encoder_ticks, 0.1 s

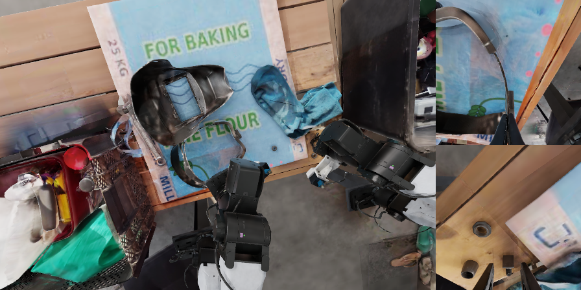R joints 40 104 66 -53 0 -101, 240 -108 31, -1 -1 -100, 63 77 -1, 31. L joints -24 86 60 -65 0 49, 224 211 90, 0 1 -100, -96 -29 0, 3. Camera 432 235 623, -19 -6 -98, -23 -97 10
2505,3235,2803,1448,2051,899,31,1775,3024,2729,1314,2046,2606,3

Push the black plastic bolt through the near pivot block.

2510,3249,2793,1470,2055,899,32,1775,3024,2729,1314,2046,2606,0
